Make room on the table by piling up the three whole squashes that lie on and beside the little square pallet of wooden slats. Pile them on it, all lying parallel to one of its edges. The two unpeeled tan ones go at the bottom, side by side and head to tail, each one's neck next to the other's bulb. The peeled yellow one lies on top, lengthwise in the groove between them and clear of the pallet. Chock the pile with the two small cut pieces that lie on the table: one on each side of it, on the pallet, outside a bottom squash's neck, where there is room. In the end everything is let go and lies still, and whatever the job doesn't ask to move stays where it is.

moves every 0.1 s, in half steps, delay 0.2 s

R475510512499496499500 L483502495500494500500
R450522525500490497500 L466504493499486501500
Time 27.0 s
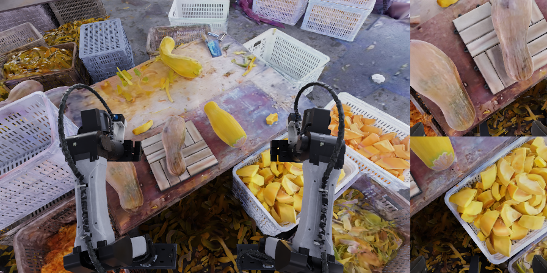C555 R562656340500589546600502497093 L431657343503589545600498498093

R431532534498486496500 L453506489499482501500
R449524529500492497500 L461504492499486501500
R453520530501498496500 L460504490497484500500
R448524533503498494500 L458504489497484500500
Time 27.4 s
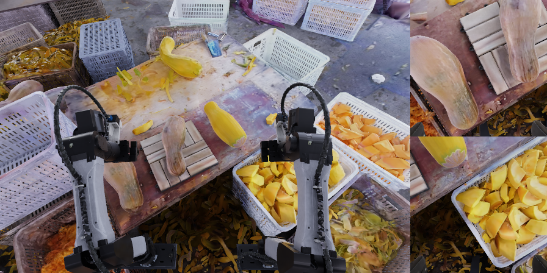C555 R553659343496589544600501506093 L425657342499589545600498506093

R429534536501494496500 L449506488497480500500
R449528529 L463506490497486500500
R453526530501500496500 L463506490497486503500
R448526531503500494500 L457508490497484503500
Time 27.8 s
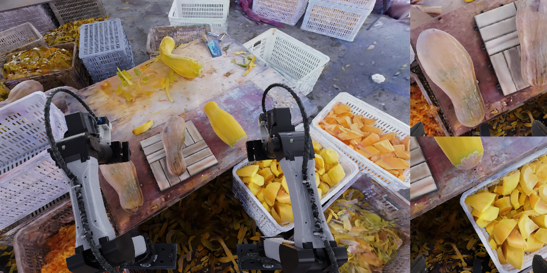C555 R543664347496590544599499512093 L418658340495590544599498515093

R429534533503496494500 L446508488496480502500
R449530526 L459508492497486500500
R450528528501502496500 L459508492497486500500
R445526528503502497500 L457504490499484501500
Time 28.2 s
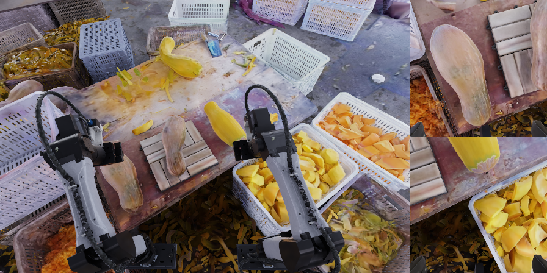C555 R534668350496590544599497516093 L413658339492590543597498523093

R426532530501498496500 L449506488497482503500
R444526525 L461504492497486503500
R447524525503504497500 L479502497499492501500
R443520526504504496500 L490498499
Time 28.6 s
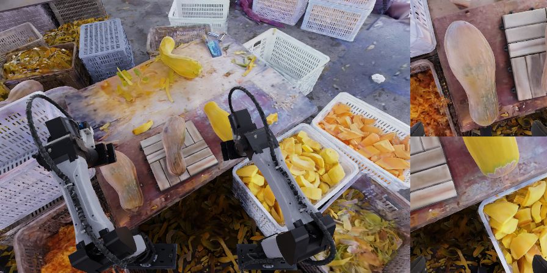C555 R524673353496590543598495520093 L406659337488590541595499531093

R426524530504502496500 L493498499
R443518526504502496500 L493498499
R443510529506504497500 L493498499
R439504531508504497500 L496498499
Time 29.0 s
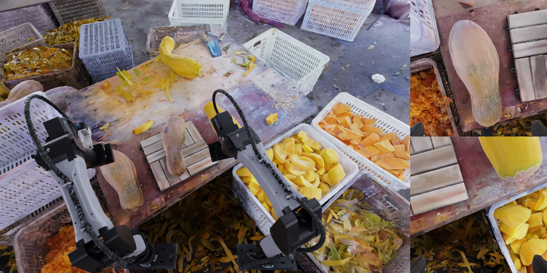C555 R514679356497591541597493522093 L405660337487591540595499533093

R422508534508504497500
R439508525507504498500
R440512524506506497500
R439508525506506497500
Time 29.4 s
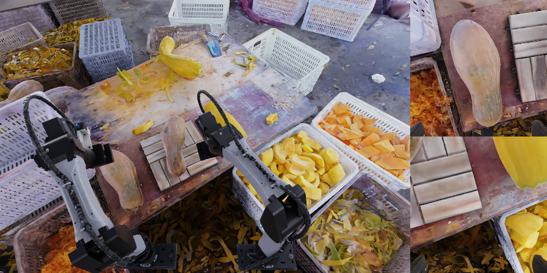C555 R502683359498591541597491524093 L405660337487591540594499533093

R421510530506504497500
R441510519504504496500
R444514517503506494500
R443514515503508494500
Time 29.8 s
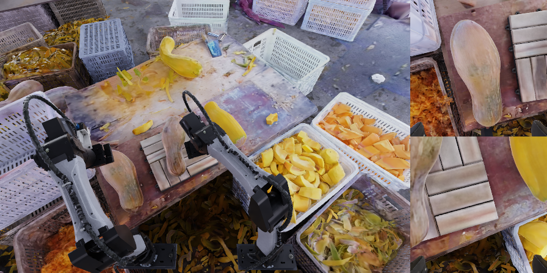C555 R491685363498591542597490524093 L404660337486591540594499533093

R426516519503506494500
R445518509501506493500
R449522505500506492500
R448524504500508492500
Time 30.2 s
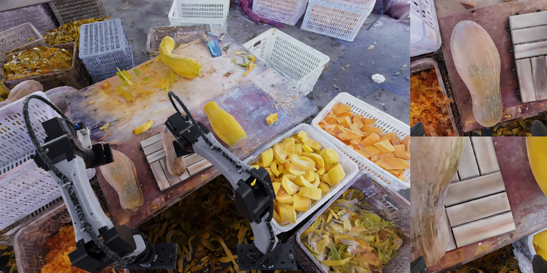C555 R481687366499590544597490523093 L404660337486590540594499533093

R435522508502508491500
R449524502501506493500
R463528496500506492500
R476522494500508492500
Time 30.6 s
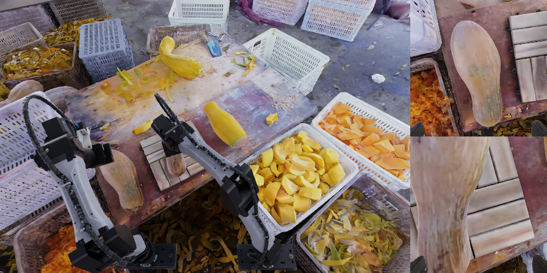C555 R468691368500590544597489523093 L404660337486590540594499533093

R473518500502508491500
R473518497502506491500
R480520492501504490500
R488518492500504492500
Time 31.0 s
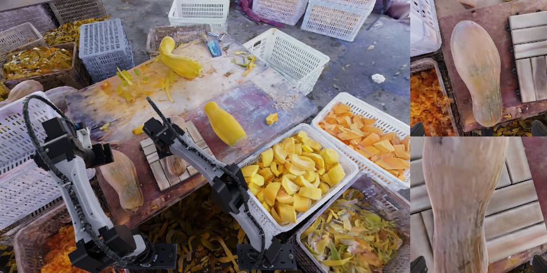C555 R463694368501590544597488521093 L404660337486590540594499533093

R491514495500504492500
R491512498501504493500
R490514496501504493500
R490516493500504492500
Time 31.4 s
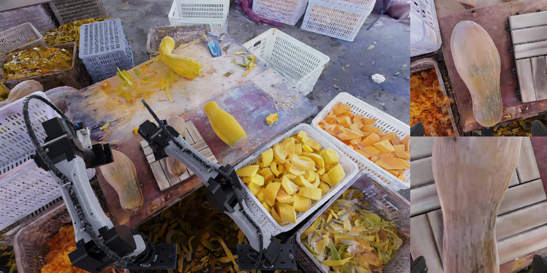C555 R460695368502590544597488520093 L404660337486590540594499533093

R495514493500504492500
R500512494500504492500
R507510493500504492500
R507508495500502492500
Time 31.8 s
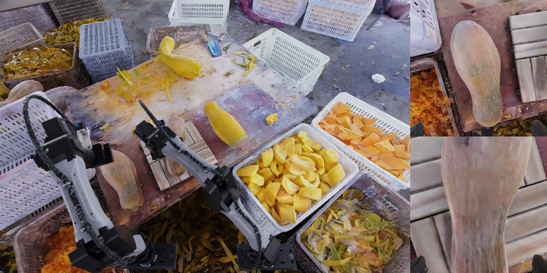C555 R458696368502590544597488520093 L404660337486590540594499533093

R507508495501502493500
R506508497501502493500
R504508496501502493500
R504510496500502494500
